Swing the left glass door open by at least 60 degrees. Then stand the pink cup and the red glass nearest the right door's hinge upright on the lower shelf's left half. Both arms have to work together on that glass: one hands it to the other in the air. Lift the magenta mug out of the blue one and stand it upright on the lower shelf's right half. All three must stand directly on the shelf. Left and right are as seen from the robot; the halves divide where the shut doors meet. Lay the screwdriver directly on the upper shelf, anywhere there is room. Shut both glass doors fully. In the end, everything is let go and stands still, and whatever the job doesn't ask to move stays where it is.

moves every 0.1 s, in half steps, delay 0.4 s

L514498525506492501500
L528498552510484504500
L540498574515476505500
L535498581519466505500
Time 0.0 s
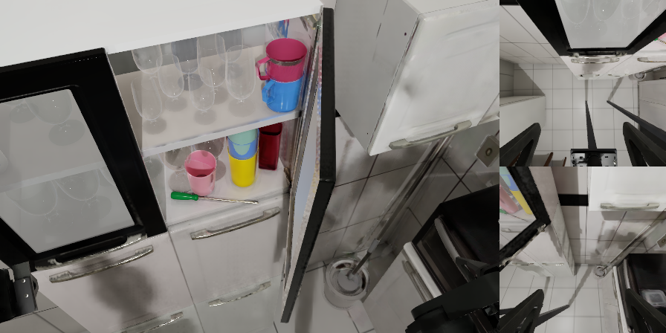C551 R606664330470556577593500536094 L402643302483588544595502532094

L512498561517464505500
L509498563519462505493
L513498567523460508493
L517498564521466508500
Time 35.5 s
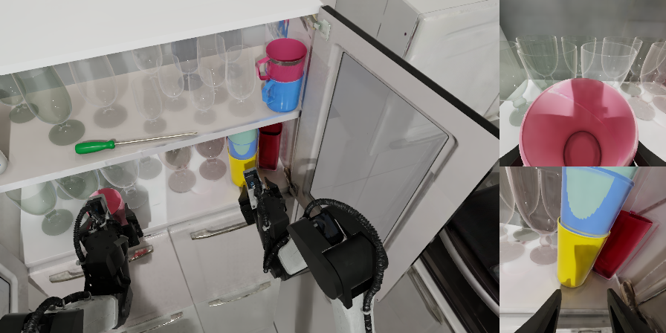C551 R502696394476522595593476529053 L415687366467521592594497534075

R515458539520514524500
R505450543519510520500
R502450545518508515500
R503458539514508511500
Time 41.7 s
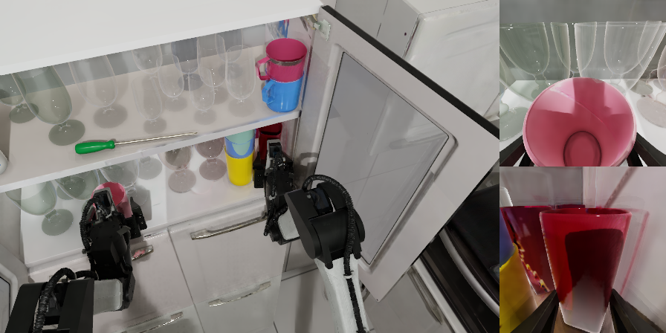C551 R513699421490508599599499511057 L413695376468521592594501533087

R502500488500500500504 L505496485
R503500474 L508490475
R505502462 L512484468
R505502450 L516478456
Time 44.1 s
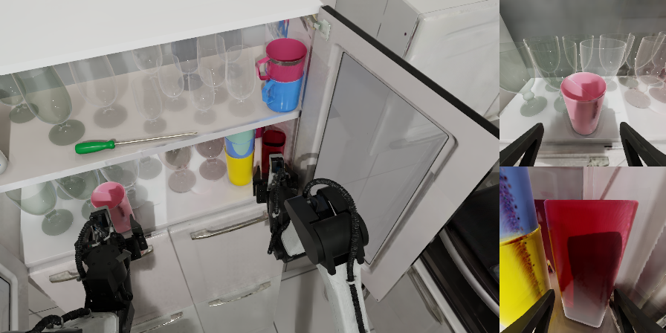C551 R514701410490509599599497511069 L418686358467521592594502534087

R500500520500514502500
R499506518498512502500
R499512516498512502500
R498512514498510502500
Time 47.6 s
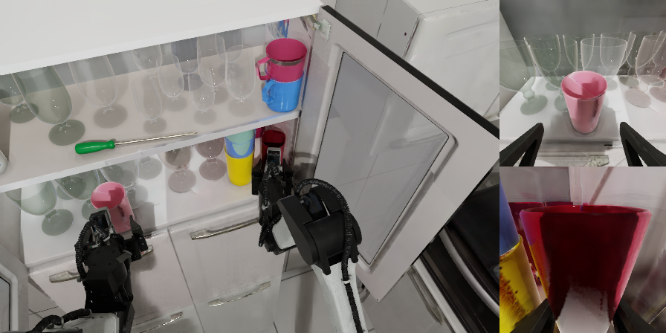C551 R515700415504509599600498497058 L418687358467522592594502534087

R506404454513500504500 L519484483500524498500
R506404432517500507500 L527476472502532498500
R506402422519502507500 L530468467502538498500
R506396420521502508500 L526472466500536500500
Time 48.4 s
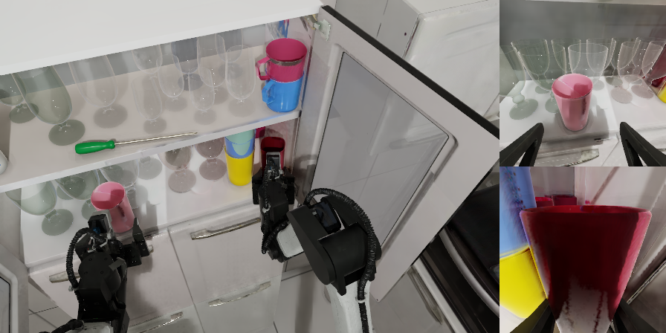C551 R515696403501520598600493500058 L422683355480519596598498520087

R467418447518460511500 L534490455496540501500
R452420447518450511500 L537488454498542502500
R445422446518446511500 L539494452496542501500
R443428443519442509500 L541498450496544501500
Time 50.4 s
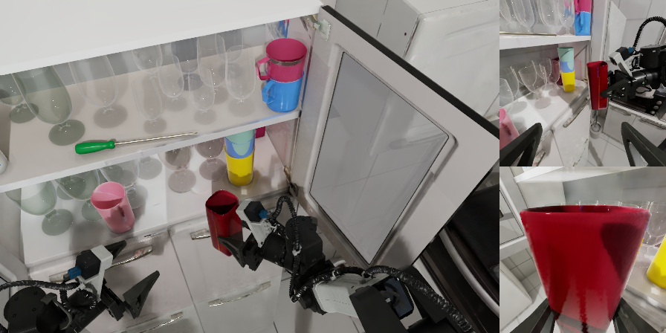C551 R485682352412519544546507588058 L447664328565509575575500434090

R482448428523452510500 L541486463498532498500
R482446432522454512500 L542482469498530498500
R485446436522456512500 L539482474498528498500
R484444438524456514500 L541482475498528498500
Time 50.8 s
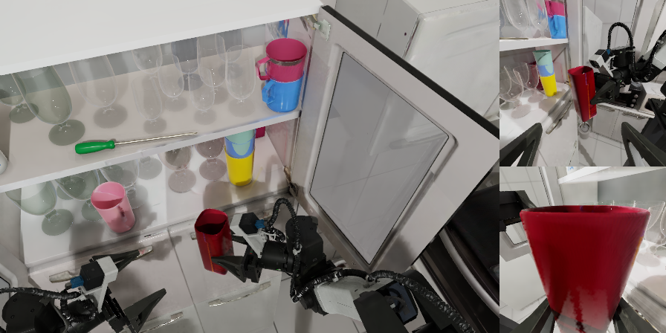C551 R481680340403517519521509597058 L453663321578507562562499421090

R488446453524466514500 L528486481498520500500
R491450458522470514500 L515494486496512499500
R492452462522472512500 L506500489494506499500
R492452464522472512500 L504500490494506499500
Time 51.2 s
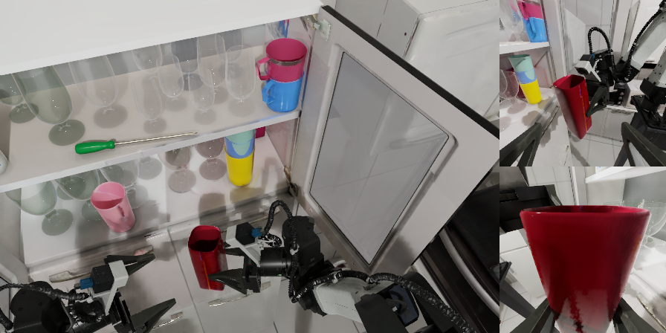C551 R478679331401515500502510599058 L460660318586506550550500413090

R494454464520474512500 L504500490494506499500
R496458467520476512500 L504498490494506499500
R498460467518476511500 L503498492496504499500
R496458467518476513500 L503500494
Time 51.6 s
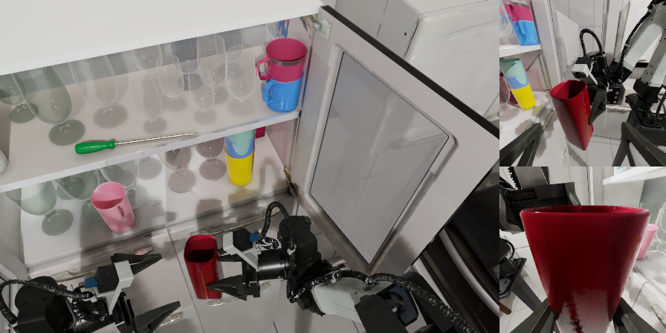C551 R477678326401513489491510599058 L462659317589506546546501411090

R497458471518478511500
R498460477518482511500
R501462484518486511500
R500464486518488511500
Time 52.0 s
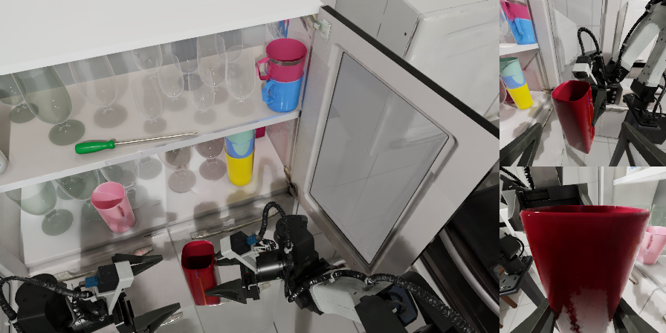C551 R476677324402512483484509598058 L463659316589506544544500410090

R500464488518490511500
R500464488518490511500
R500466490516492511500
R499474494513494508500
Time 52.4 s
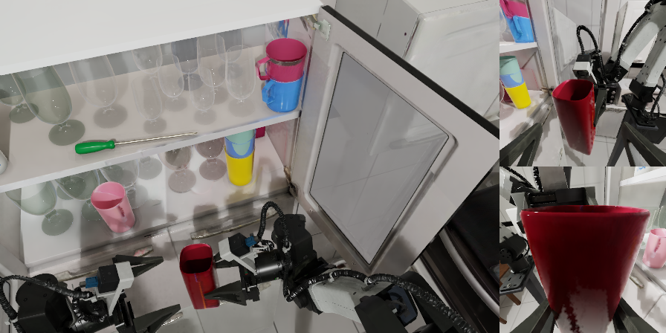C551 R475677322403512478479509597058 L463659316590507544544498410090

R500484498509496506500
R500494500
hold
hold
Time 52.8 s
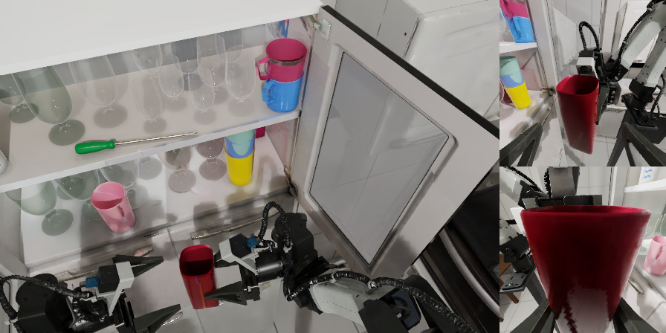C551 R475673320404510476476504597058 L463659316590507544544498410090

hold
hold
hold
R500502502
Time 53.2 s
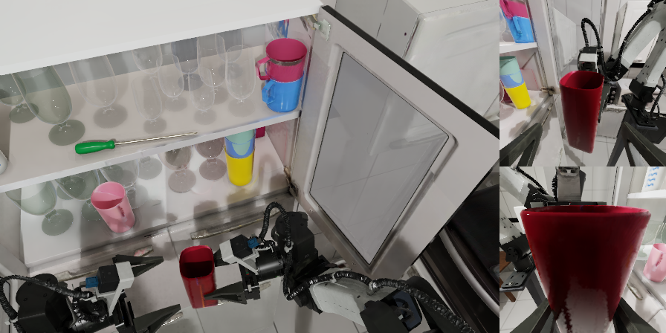C551 R475672320404508474474500597058 L463659316590507544544498410090

R500502502
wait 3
L519500509500506498500
L538502517500514498500
L548506525498512498500
L543510530496506497500
L537510531
L535508534496492499500
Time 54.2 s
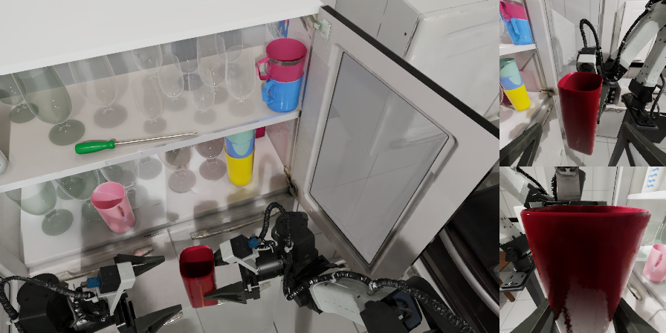C551 R475672320404508474474499597058 L465659316591506541541500409090

L521508530496490499500
L508508526496490499500
L496512522494490499500
L495514519494492499500
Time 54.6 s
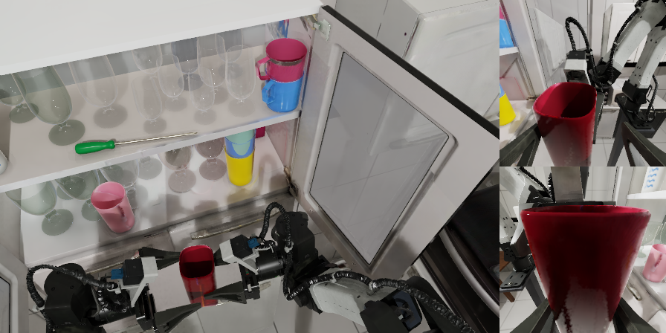C551 R475672320404508474474499597058 L473659317594505533533501406090

L495514517492492499494
L495516517492492501494
L496514513492492501488
L496510510496494501488
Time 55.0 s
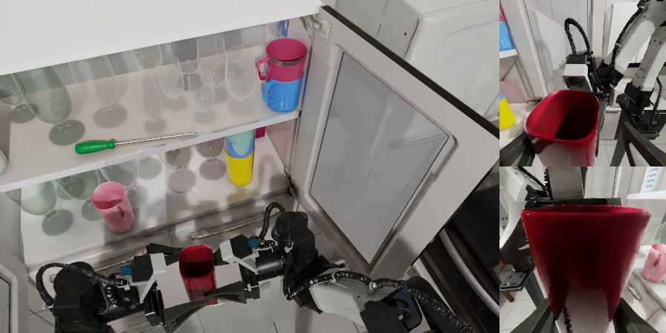C551 R475672320404508475474499597058 L476658318594504534533502406090

L497508506496498499488
L500508502496500499488
L500504500496500499488
L501500496500502500488
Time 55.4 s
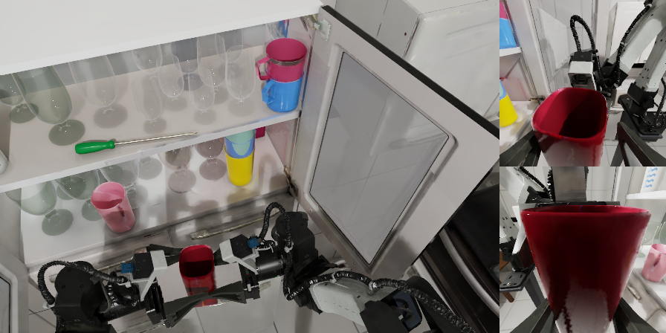C551 R475672320404508475475499597058 L476659320593505536536501407078

L501498492500504500488
L501498492500504500494
L501498492500504500494
R502502500498500500535 L501500494500504500494
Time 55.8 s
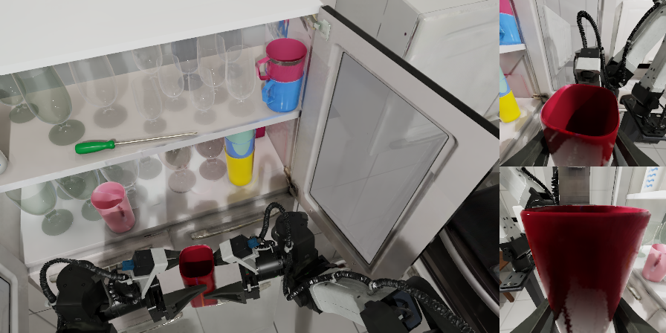C551 R475672320404508475474499597058 L475660322592506539539499408062

R502502500498500500535 L501498494500504500504
R500504500498500498520 L501496494
R500508500 L501490496506502499500
R500508500 L500488498508500499500
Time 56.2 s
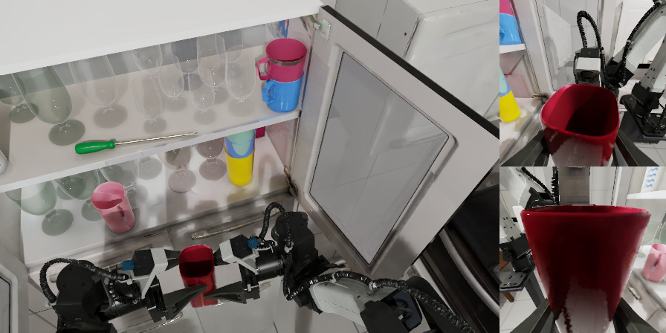C551 R475672320404508475474499597065 L475660322592506539539499408062

R502510500 L500488500508500499500
R524510504 L481484493508500501500
R547510510 L464480486508500501500
R557508512 L441480490506492501500
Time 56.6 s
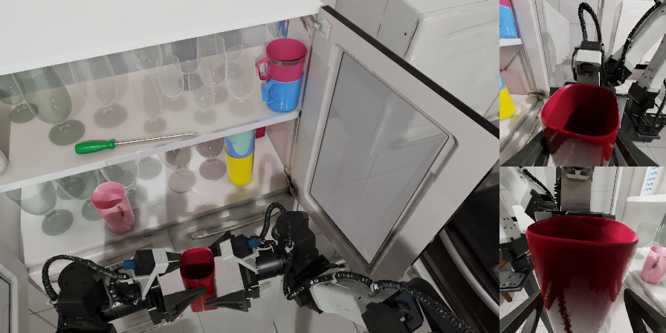C551 R475671320404508475474497597091 L476661321593507537537495407062

R554506507 L429482498506484503500
R542494517502504498500 L430494518502472502500
R533480532502512498500 L433506535499464504500
R526466549505522497500 L435512547497458504500
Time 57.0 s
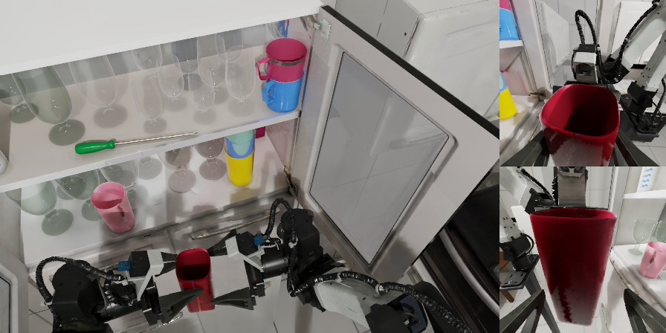C551 R479671322403509477477500597091 L473660320593506538538497407062

R520460560505528497500 L431516555497452504500
R513470553503526494500 L443516549498458502500
R514470559501532494494 L438518550498456502500
R515466568497536495494 L434524553498454502500
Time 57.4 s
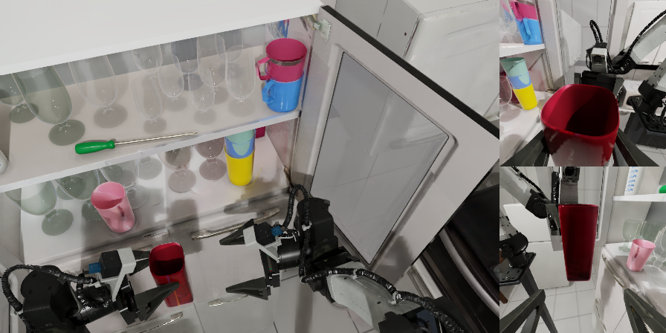C551 R485670327402510481481498598091 L463659322588506547547499412062

R513470563497534495490 L437524548498458500500
R514464569498538498488 L433522549498454500500
R515460574498540498488 L426520550500450500500
R517464568498538498489 L434514543500456502500
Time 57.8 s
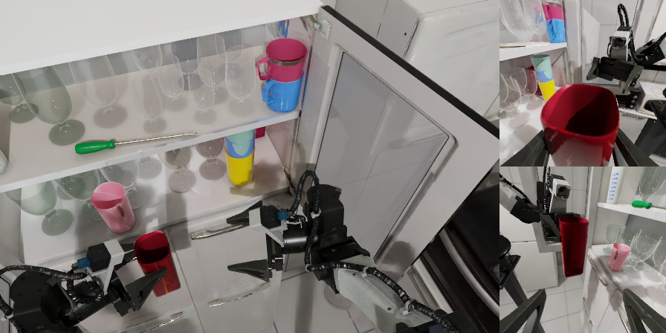C551 R487662334401511493492492599089 L455659328579507561561500421062

R518458572500540500488 L427516546502452502500
R521458575500544500488 L420514549502450500500
R521466567498538502489 L428512542502456500500
R524458571500540502488 L421512543504452501500
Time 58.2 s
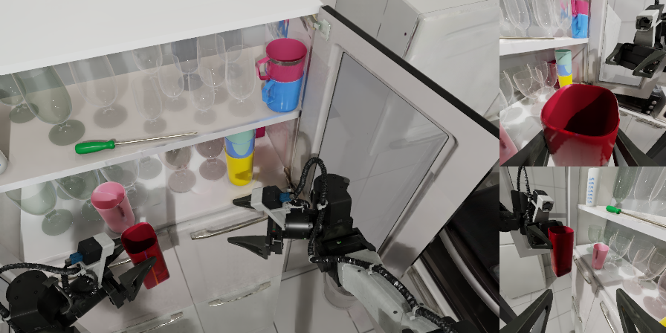C551 R489655345401512511510489599072 L446663334566509575575498434062

R525454577500544502488 L415506542506450503500
R523460567502538502490 L426502538508456503500
R526460572501542504488 L416500538508452503500
R529464578499544504488 L410496541510448504500
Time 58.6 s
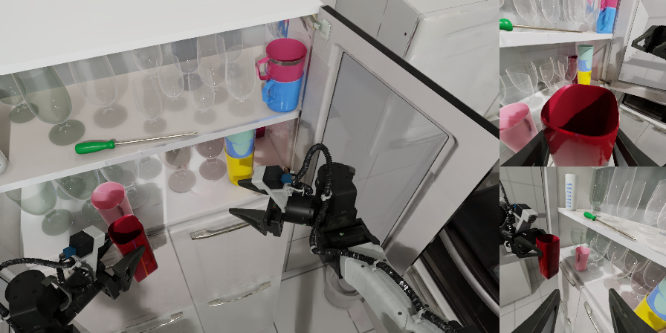C551 R491649353404511526525487596054 L438666339552511585586497448062

R524468569499540504490 L421490535511454504500
R526464574501542504488 L412486537513450504500
R529468580499544506488 L406478540515448505500
R524478571497538506492 L417472536517454505500
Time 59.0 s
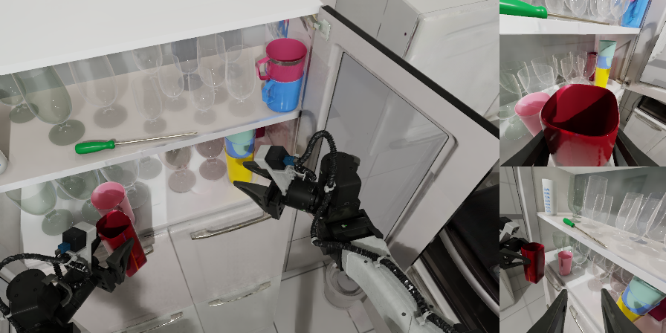C551 R494641362410509542541484590037 L430670344537513592593497463062

R526470574499540506493 L410468537519450505500
R527466576499544506494 L402460540521446508500
R523474565499536506500 L415454536523454508500
R525474563501538506500 L413452535523454508500
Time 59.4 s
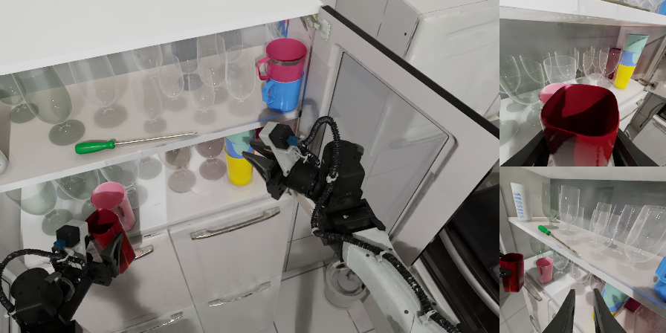C551 R497634370418506556555482582021 L422674347522516596598496479062

R526480561499536506500 L417452532523456508500
R523476563501536508500 L417452532523456508500
R520484550499528506500 L433450525523464508500
R517488542499526506500 L440448520523466508500
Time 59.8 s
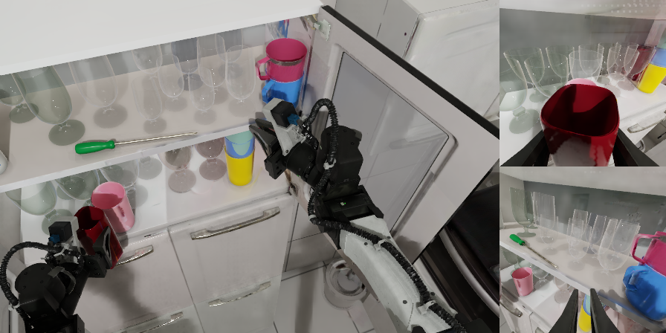C551 R501627379429503571569481570014 L412679351502518598600497499062

R515490539499524506500 L444446521523470508500
R513488539501522506500 L446446521523470508500
R512492537501520506500 L450446520523472508500
R513494533499518504500 L454446516523474508500
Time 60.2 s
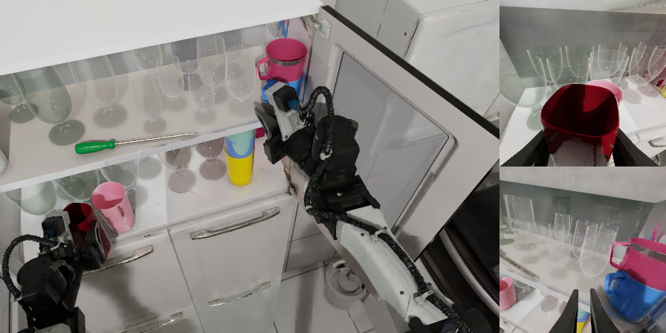C551 R504622385440500580578481559014 L404680354488519597599498513062

R509492530501516504500 L455448514523476508500
R509490528501516504500 L456446517523476508500
R507494530501516504500 L456446517523478506500
R506498525499512504500 L461444513525480506500
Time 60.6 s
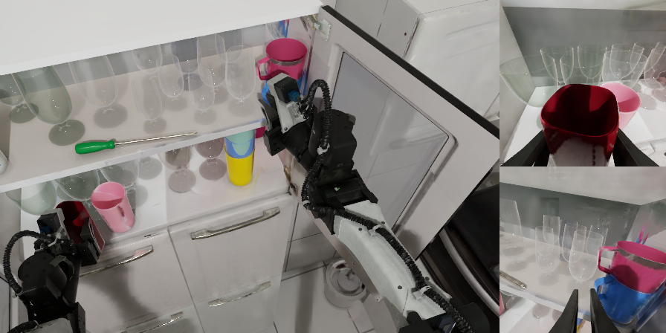C551 R505620388445499584582481553014 L400681356480518596598499521062

R504502523499510504500 L470444511523482506500
R503504517499508504500 L474444510523484508500
R501506516499506504500 L474444508523486508500
R499506516499506504500 L478444508523488508500
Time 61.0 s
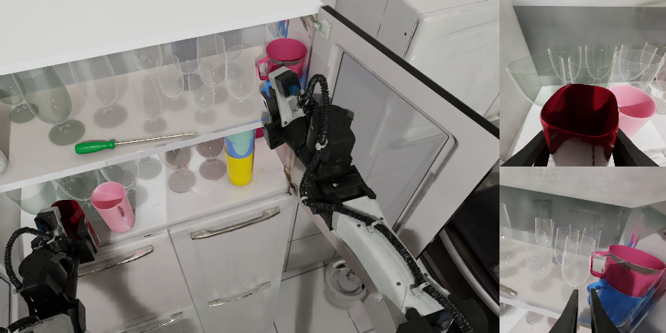C551 R507618391450498587585481549014 L397681357474518595596500526062

R499506516499504504500 L478444508523488508500
R500502512 L483446507521490506500
R501494506 L487456506517494505500
R502486500 L493468503513496504500
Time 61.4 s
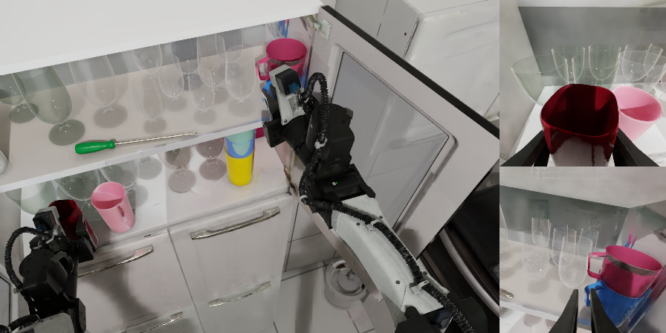C551 R507618392452498588586481547014 L395681357471518594596500529062

R500486500 L498484502508498501500
R500488500 L500494500
R498492500
L504504501
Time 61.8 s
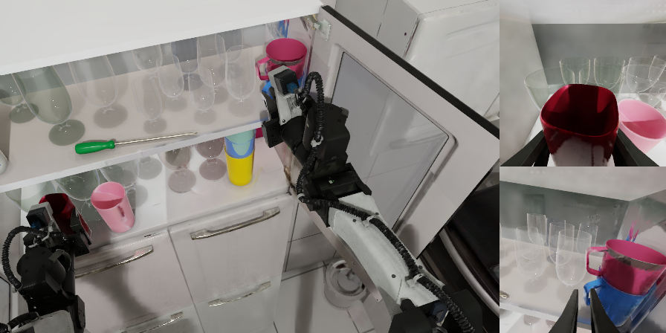C551 R507620393454500589587483546014 L393677358467511594594500533062

L504504501
R500504500 L504504501
R500504500 L504504501
L504504501
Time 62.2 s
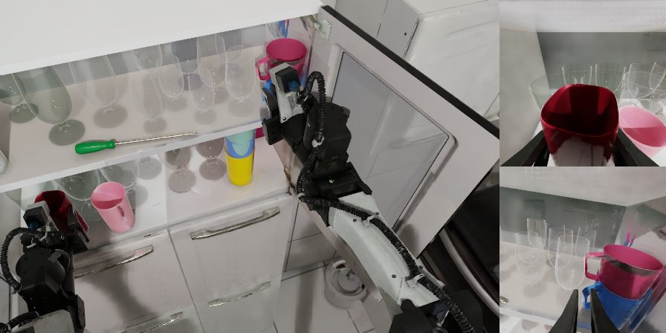C551 R507618393454497589588483545014 L392674358466507594594500534062

R500504500 L502504500
L502504500
L500504500
R500504500 L500504500
R500504500 L500504500
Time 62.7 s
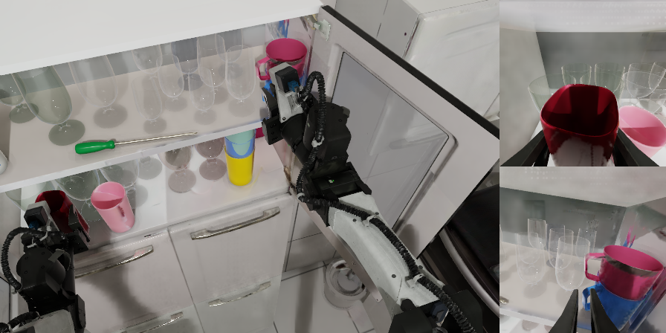C551 R507618393454497589588483545014 L392674358466507594594500534062

R498500514502502500500 L496518513
R493496529506502503500 L489530527
R489492541508502503500 L486538536
R487484540510502504500 L486532536
R488476534510502504500 L487518530508502503500
R489472529510502504500 L489508527509502506500
R490476523508502503500 L493504519511502506500
R492482521506502503500 L494506513509500506500
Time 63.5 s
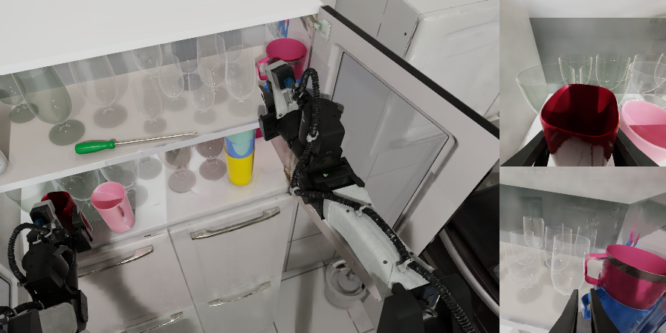C551 R506620398454497589588483545014 L391681362466511593594500534062

R493488519 L495508507509500506500
R492490521 L495510505508502503500
R494492513 L497508504506502503500
R497496508 L498508500
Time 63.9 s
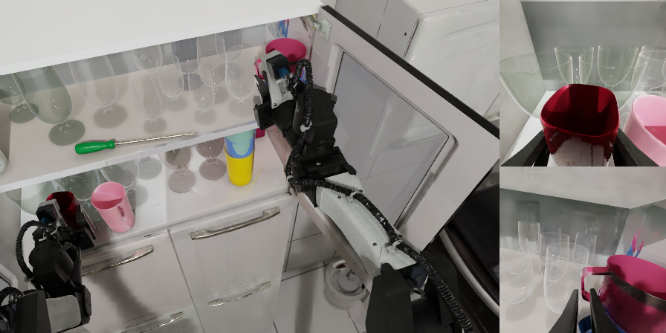C551 R504618403454494589588482544014 L390687366466511593594500534062

R498496502 L498506498
R498496502 L498506498
R498496502500502502495 L498506498498500502517
R498496502500502502495 L498506498498500502517
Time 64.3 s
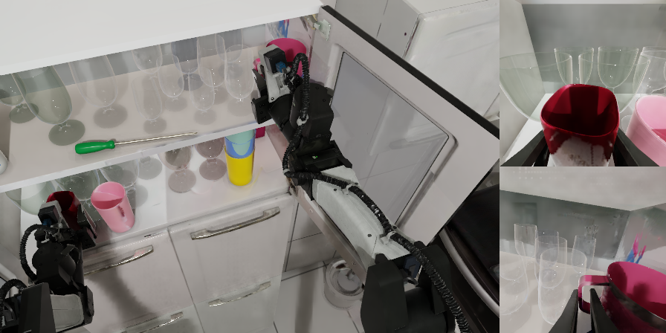C551 R503617406454493589588482544014 L389688367466507594594500534062

R498498502500502500493 L498512498496500499512
R500502502500502500494 L499532494488500498500
R502502502500502500495 L501538494487500496500
L501538494487500496500
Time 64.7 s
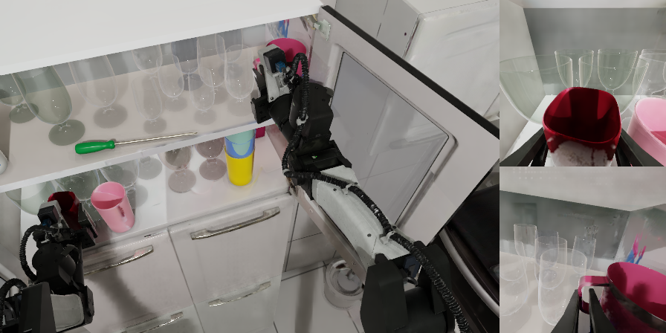C551 R502616406454492589588482544010 L389686368466503594594500534073

L503538494487500496500
L501536494487500496500
R500496500500500500504 L507528485489500496500
R500488500 L509518473492500499500
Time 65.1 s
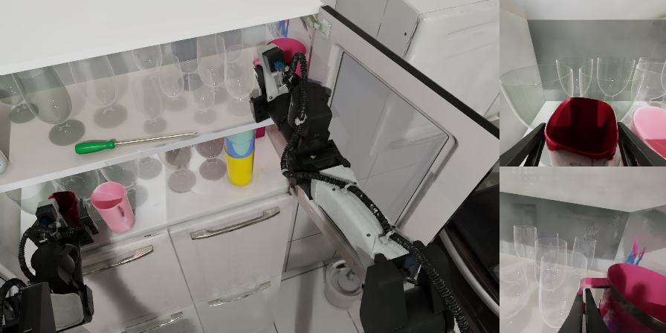C551 R502616406455492589589483543004 L389684368466500594594500534079

R500484500 L515502458
R500480498 L516478454
R501482496 L515452458508500503500
R499488496 L512434468513500506500
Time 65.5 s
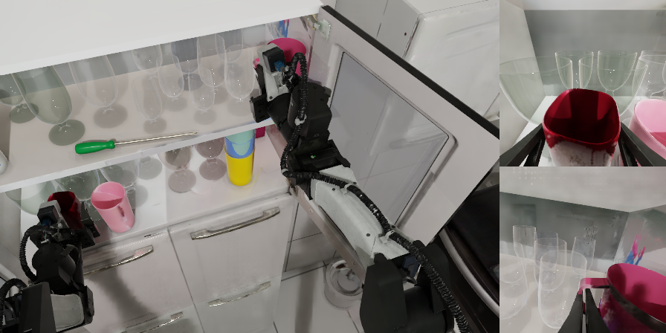C551 R502616406455492589589483543004 L389687367466504594594500534079

R498494498 L509434473515500507500
R498496498 L508444475513500506500
R500496498 L508448479513500504500
L507444481513502506500
